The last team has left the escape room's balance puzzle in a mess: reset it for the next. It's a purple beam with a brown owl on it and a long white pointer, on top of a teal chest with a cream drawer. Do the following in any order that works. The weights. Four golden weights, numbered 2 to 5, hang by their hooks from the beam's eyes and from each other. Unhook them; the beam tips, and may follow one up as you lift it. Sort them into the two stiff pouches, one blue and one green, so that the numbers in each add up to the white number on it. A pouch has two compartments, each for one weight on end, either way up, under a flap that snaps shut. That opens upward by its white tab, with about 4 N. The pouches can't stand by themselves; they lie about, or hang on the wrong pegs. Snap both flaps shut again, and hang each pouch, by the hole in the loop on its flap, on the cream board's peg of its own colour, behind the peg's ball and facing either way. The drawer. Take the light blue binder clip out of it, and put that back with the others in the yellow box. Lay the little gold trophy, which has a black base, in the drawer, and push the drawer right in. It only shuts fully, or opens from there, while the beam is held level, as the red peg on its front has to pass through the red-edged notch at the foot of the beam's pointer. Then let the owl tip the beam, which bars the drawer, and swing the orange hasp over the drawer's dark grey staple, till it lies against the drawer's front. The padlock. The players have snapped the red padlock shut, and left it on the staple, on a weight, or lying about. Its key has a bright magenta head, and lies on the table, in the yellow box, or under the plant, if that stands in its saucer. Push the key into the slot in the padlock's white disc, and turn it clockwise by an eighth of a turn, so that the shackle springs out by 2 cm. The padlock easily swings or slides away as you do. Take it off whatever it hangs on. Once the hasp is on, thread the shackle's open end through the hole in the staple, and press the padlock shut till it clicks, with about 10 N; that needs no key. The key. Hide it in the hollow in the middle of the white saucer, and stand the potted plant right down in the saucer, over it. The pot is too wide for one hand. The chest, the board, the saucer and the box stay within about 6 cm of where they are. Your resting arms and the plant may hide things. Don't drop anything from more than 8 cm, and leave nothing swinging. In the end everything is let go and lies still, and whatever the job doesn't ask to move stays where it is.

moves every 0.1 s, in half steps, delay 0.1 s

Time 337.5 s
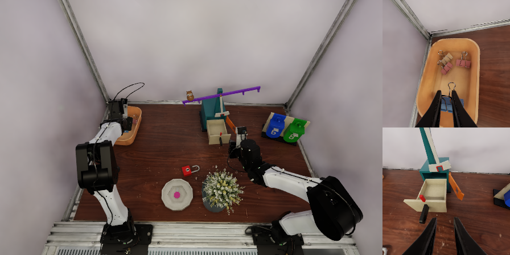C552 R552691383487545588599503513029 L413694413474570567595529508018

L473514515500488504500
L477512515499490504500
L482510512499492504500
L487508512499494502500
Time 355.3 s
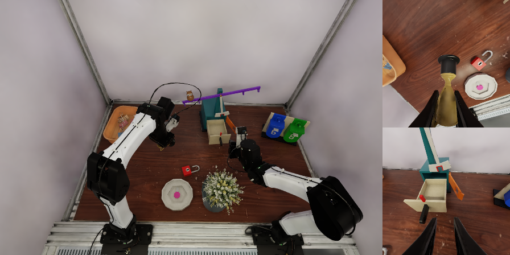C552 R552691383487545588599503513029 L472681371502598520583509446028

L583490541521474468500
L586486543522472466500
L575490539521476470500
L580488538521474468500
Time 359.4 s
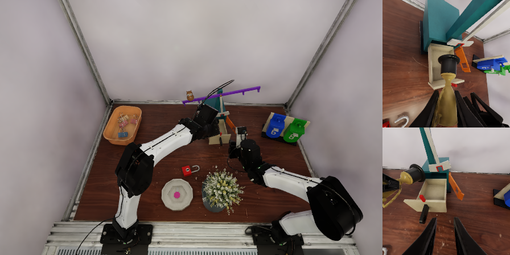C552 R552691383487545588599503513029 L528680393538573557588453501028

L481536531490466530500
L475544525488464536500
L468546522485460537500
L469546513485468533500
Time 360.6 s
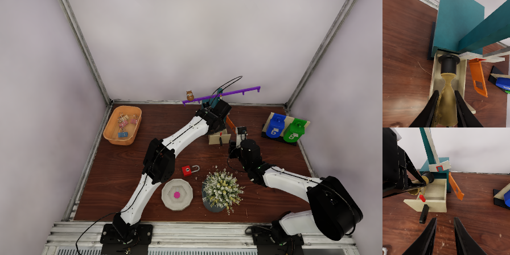C552 R552691383487545588599503513029 L532691403516582554593469519028

L519518506491518490500
L514518503492514493500
L514518501493512495500
L514516501494514493500
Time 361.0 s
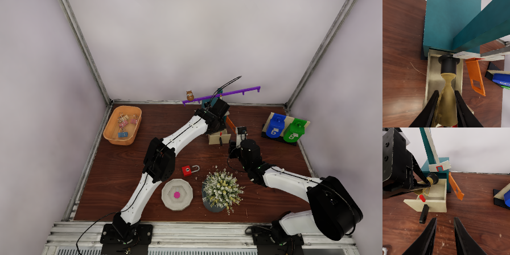C552 R552691383487545588599503513029 L534692404524583551593465514028

L516518504494514493500
L516520504492514493500
L509518504493512495500
L506514502494508498500
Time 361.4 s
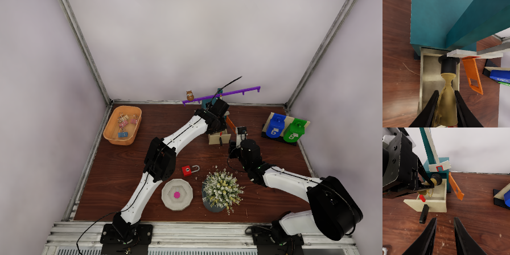C552 R552691383487545588599503513029 L537693405529583548592462509028

L502508501496506499500
L500506500
L498508499
L498508499
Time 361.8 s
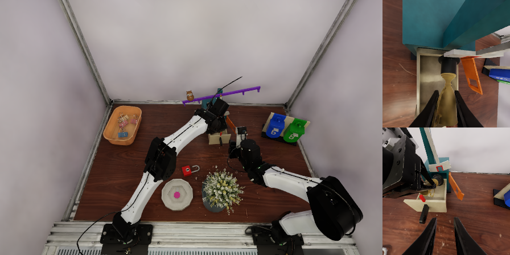C552 R552691383487545588599503513029 L537694405531583547592461508028

L496508499
L496508499
L496506499
L499506497
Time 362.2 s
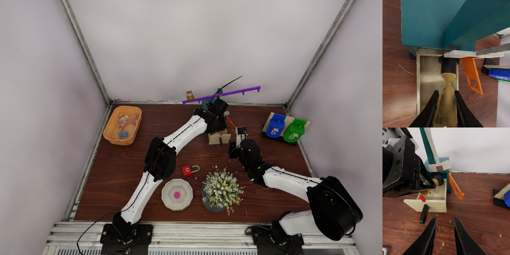C552 R552691383487545588599503513029 L537694405532583546592461507028

L499506497
L499506497
L499504497
hold
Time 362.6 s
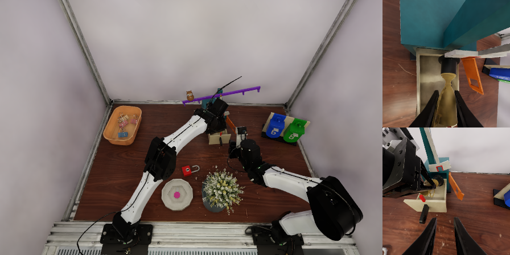C552 R552691383487545588599503513029 L537694405532583546592461507028

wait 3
L499502497497500501519
L498502499497500501519
L500500500500500500511
hold
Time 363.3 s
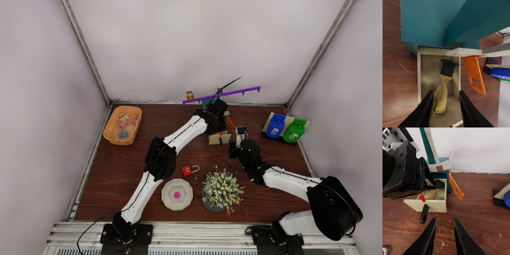C552 R552691383487545588599503513029 L537695405531584545592462507046

L501494503
L501494503
L501494503
L501494503
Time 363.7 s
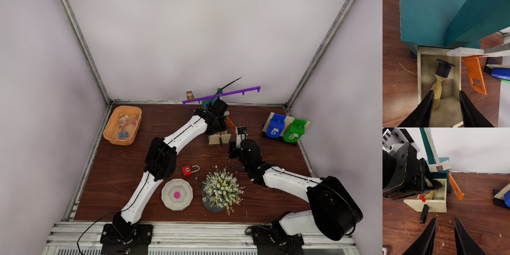C552 R552691383487545588599503513029 L537695405531584545592462507046

L494482489503500497500
L484472476507500494500
L475452464512500492500
L477432456513500488500
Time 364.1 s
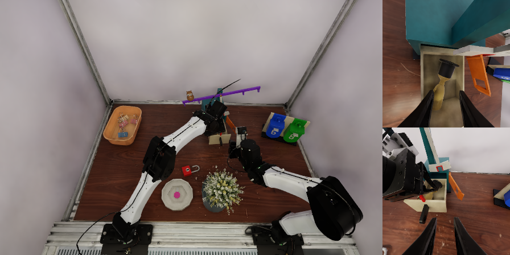C552 R552691383487545588599503513029 L535697404531583546592462508046

L480424458516500487500
L483420461519500484500
L485416462522500483500
L486414460524500484500
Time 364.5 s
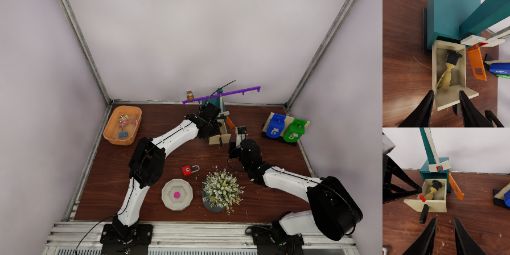C552 R552691383487545588599503513029 L528691397533580549591458506046

L497428475520500487500
L506446490515500489500
L511464500512500492500
L507480499506500496500
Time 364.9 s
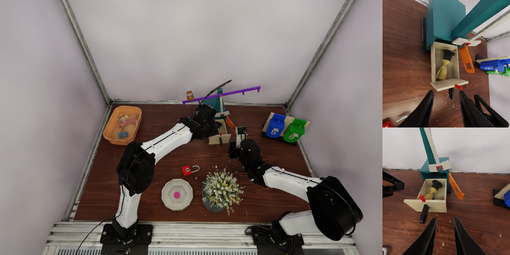C552 R552691383487545588599503513029 L527683393538575554588453503046

L504482495
L504480495
L504480495
L503482497
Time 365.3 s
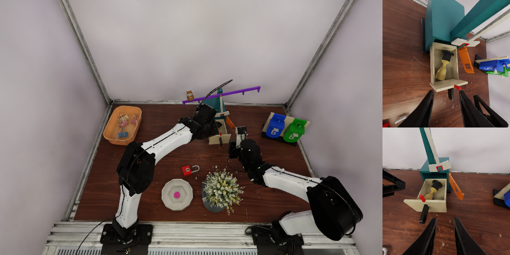C552 R552691383487545588599503513029 L527683393539574555588453502046

L501484498
L498490499
hold
hold
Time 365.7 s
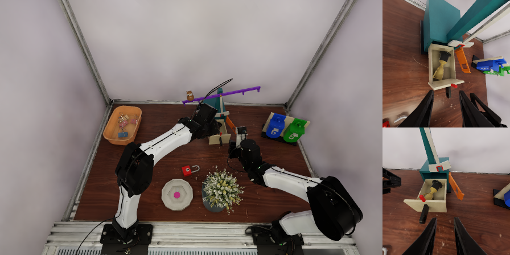C552 R552691383487545588599503513029 L527680393539573556587452501046

L500506500
L500504500
L500504500
L500504500
L500504500
L500504500
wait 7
R489518506504500501495 L489498506510498506495
R478536513508500501495 L479492515522498511495
R469554518513500501492 L469482524535498516491
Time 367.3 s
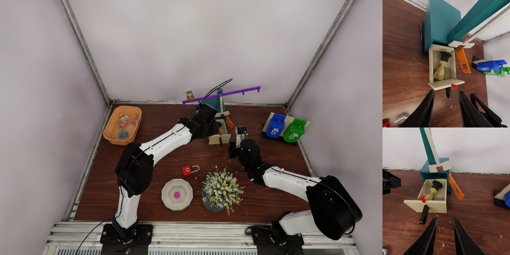C552 R552692384487544589599503513026 L527681393538573557588453502043

R465560518515500500492 L464460531545498516494
R475524514516502502492 L464440537554498517491
R487492512517504505492 L464432542558500517493
R496470509517504507493 L463434544558498517490
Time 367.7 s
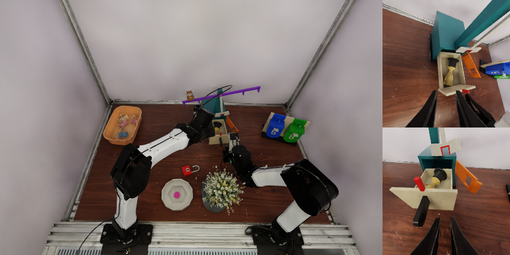C552 R547703386487543589599500515015 L521682395530566568592462496032

R500480504511504504494 L461438545557498518494
R500492500506502502495 L460438546557498518491
R503498497503502499495 L460436546559498519493
R501502496501502498495 L458432546560496517490
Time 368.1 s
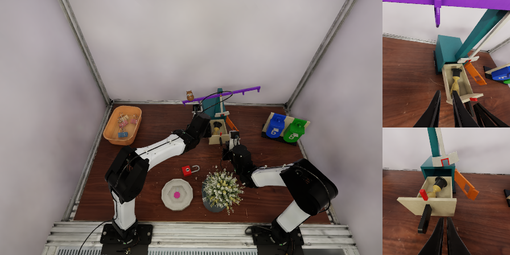C552 R547700387487538592599502514002 L517679399525552582596474487020

R501504496 L454428546560496517494
L466430538548496510500
L467430534544496509500
R500502500500500500506 L471432529542498508500
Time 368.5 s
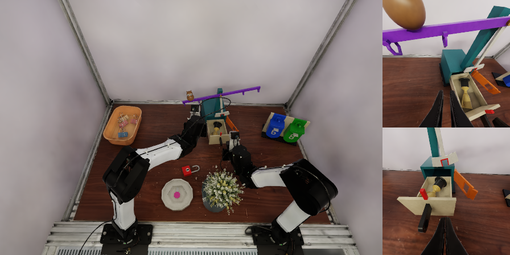C552 R547700387487537592599502513000 L512676403521536591598486483012

L468442526538498508500
L472450521532498506500
L477450519528498505495
L478456517526498504495
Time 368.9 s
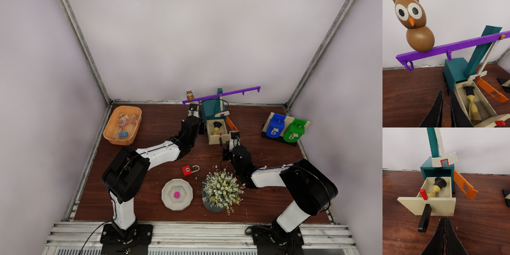C552 R547700387487537592599502513000 L509672406519524595598493482010

L478462517526498506495
L476466518526496506500
L478470517524498505500
L481478514517498505500
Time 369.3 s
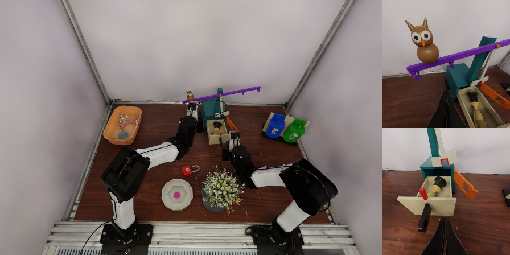C552 R547700387488537592599502513000 L507668408518515597598497482000

L487488510512498503500
L493496508507498503500
L493500508
L493504506
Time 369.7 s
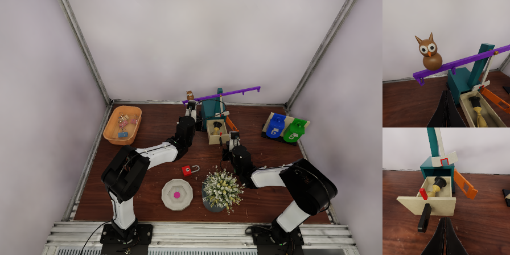C552 R547700387488537592599502513000 L505666408518510598598499482000

L493506506
L493508506
L495508507
L499506504
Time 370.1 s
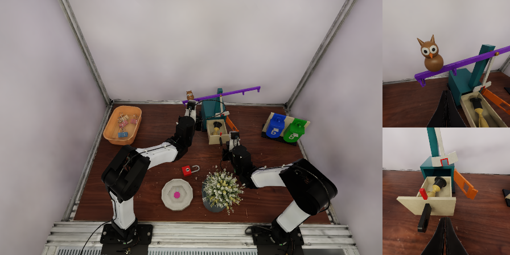C552 R547700387488537592599502513000 L505665409517508598599500483000

hold
hold
hold
R500502517 L497500525
R497502533 L492500548
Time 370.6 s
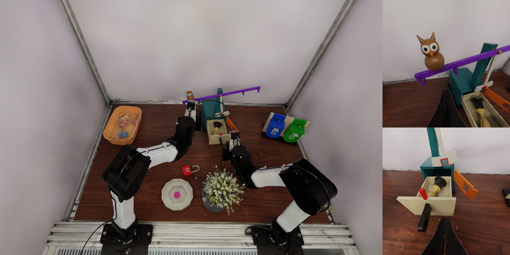C552 R547700387488537592599502513000 L504666409517509598599500483000

R496500552503502499500 L489498571
R490486567508504501500 L492488579
R491478572514506503500 L503482551
R491476572516508504500 L513486522500506500500
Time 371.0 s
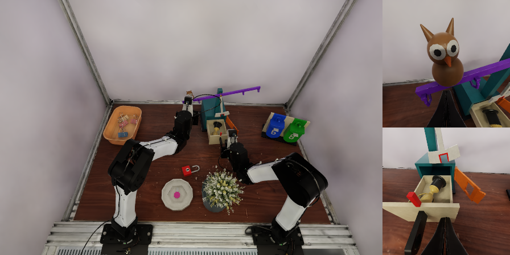C552 R546704394490538592599500511000 L500668421513508599599500487000

R493476572516510502500 L514480501498506499500
R496472576518512503500 L514470497
R497472572518512503500 L512458496
R500472565516512502500 L512450496503506499500
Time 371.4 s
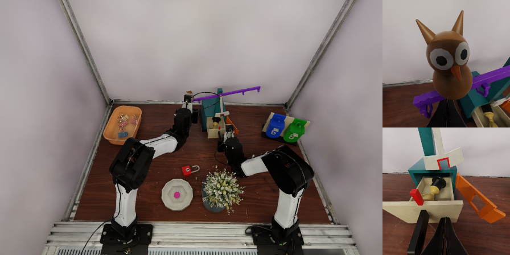C552 R544704402493534594600500507000 L500669422513510599599501486000

R499472556516510502500 L511444494503506497500
R502472539512508503500 L509442493506504496500
R503472536512506503500 L509438493506504496500
R502472533512506503500 L507434492507504494500
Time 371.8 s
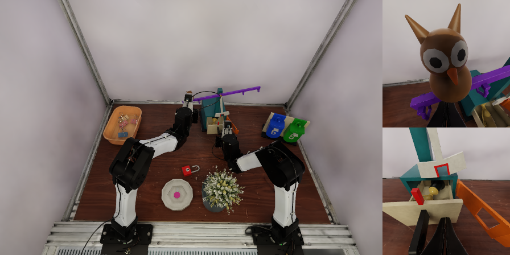C552 R544704408497531595600500503000 L501669422514512598599502486000

R502472538512506503500 L507432492509504495500
R502472538512506503500 L507432492509504495500
R503474536512506503500 L507432492509504495500
R503472536512506503500 L507434492507504494500
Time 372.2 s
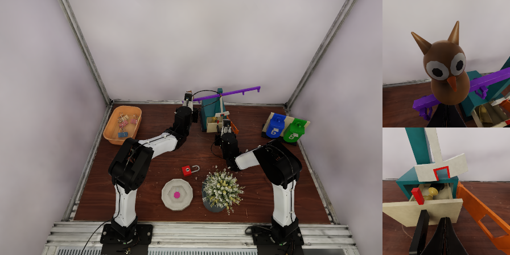C552 R543704411498529596600500502000 L500667422514512598599502486000

R503474531510506502500 L507436492507504494500
R503474525510504502500 L507436492509504495500
R503474520507504503500 L507436492509504493500
R503474519507502503500 L507436492509504493500
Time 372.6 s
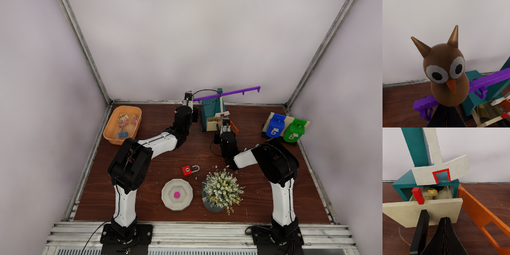C552 R543704413500528596600500500000 L500667422514513598599503486000

R503474519507502503500 L507436492509504493500
R504476517507502503500 L507436492509504493500
R505478515507502503500 L507440494509504493500
R504486510 L504454495509502495500
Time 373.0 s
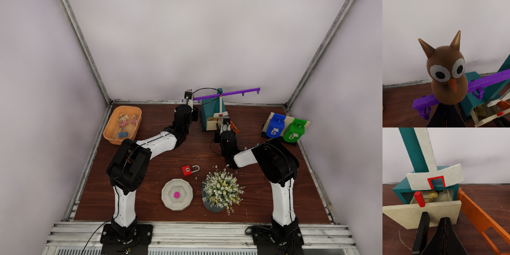C552 R543702415500526597600500500000 L500663421514512598599502485000

R502492505 L503478497504502495500
R501496503
L501508503
L502508501
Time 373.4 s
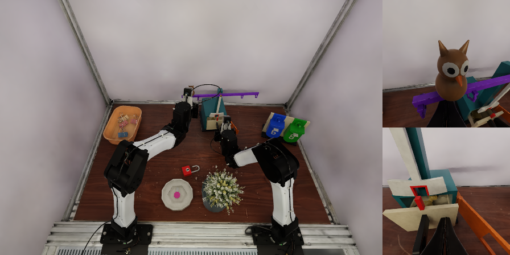C552 R544701416500524597600501499000 L501658421515509598599500485000

L502508501
L502508501
L499508502
L501506503
L501506503
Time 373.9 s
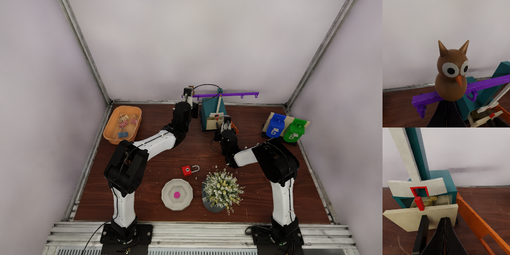C552 R544701416500523597600501499000 L501658421516509598599500484000

L502506501
L501506503
L499506502
L499506502
L502506501
L502506501
L502506501
L499508502
L499506502
R499502508500502500500 L499506502
R502500518503504499500 L502506501
R501500524503506499500 L500506500
R503498525504506500500
R503498519503506499500
R504498517503506499500
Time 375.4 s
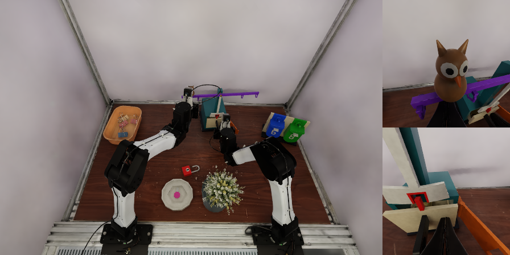C552 R543701419502522598600501498000 L501659421516509598599500484000

R504498517503506499500
R505498515503506499500
R505498515
R506498513
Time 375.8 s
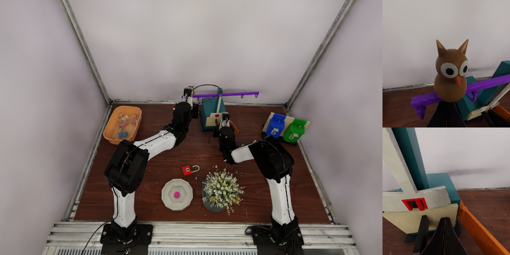C552 R543701422503521598600501496000 L501659421516509598599500484000

R506498511
R504498510
R504498510
R504498510
R504498510
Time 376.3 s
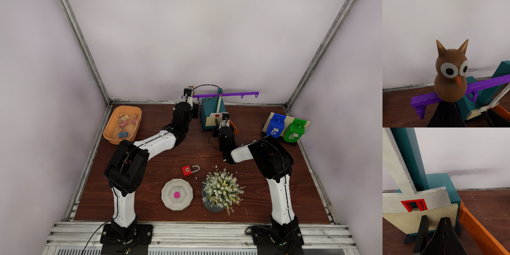C552 R543701422504521598600501496000 L501659421516509598599500484000

R504498510
R504498510
R504498510
R510490480 L503512499
R515484452500500496500 L504524500
R517482442 L504528500
R520446445499496491500 L504532501
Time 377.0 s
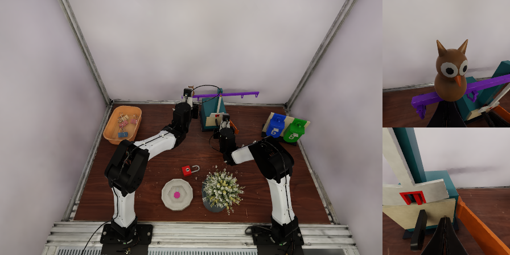C552 R545703419504523597600499496000 L501659421516508598599500484000

R521406459503490488500 L504528501
R521392459500486485500 L504526501
R514422465495486485500 L503520499
R520446467488482480500 L505520483
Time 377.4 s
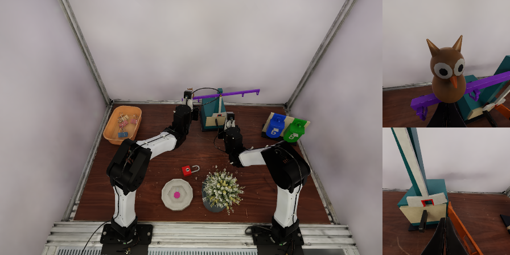C552 R548685413502518598600495499000 L501663421516508598599500484000

R523466464478478474500 L507518466
R527462459474474473500 L508516454
R530452462474468474500 L509506435495502507507
R530460467471462476500 L502490419494506509507
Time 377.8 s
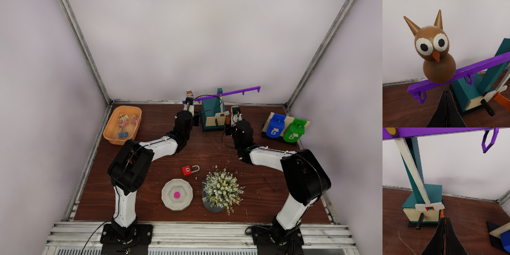C552 R553678410497524597599486507000 L503670417517512598598501482000

R520482476472466478500 L498476430496504509506
R518496481469460481500 L494490444489508517506
R519504484466454482500 L495516457478514528506
R523502485463448485500 L494542455470518538507
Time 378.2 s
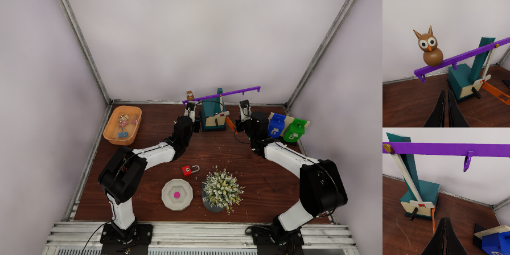C552 R561672410487535593595478521000 L504668407521515597597504478007

R529494486462446487500 L496552451464524542505
R522500483461442489500 L495554448463526545508
R514516480458440487500 L495554447461528545505
R496570483461440495500 L497548447463526544507
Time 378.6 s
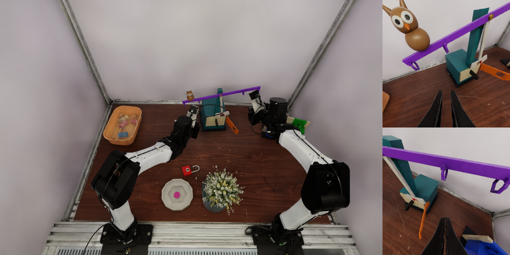C552 R571665414473547584587475542000 L504675401527533590593516466016

R478606485465442506500 L497534449465526540505
R467604480474454511500 L496516462475520531500
R454590486489466517500 L494508465479518526506
R447568494504474523500 L494508465480518524506
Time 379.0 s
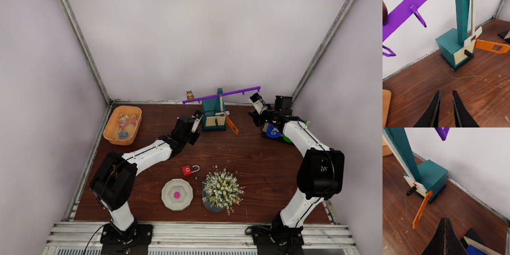C552 R573678416457558569577483562000 L504682395529552580584525453023

R444572501511480526500 L493508465480518524500
R455558506508486523500 L495500470484514519500
R451556509512488524500 L493504469483514521505
R447546513517490526500 L494510465480516524505
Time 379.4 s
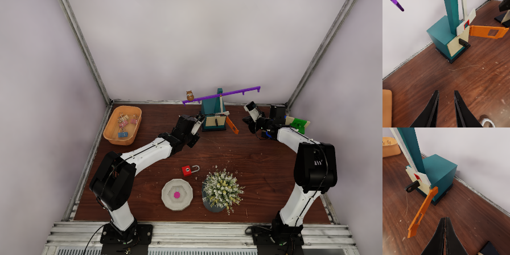C552 R569690417448553567574487566000 L504685391529562573578529444028

R445550513517490526500 L494510467479518526500
R455536504509492521500 L494522461475520531506
R468506498507492516500 L493538454468524537506
R478484496506494511500 L492552445462526541508
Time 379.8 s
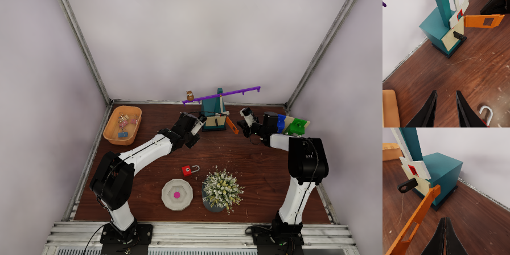C552 R564700419443544569574490567000 L504686388528570566571531436036

R480488490503494508500 L492556439459528544505
R482498486498494506500 L491554436459530544507
R483504484495494507500 L487552435459530544505
R484506485494494504500 L485550434458530546508
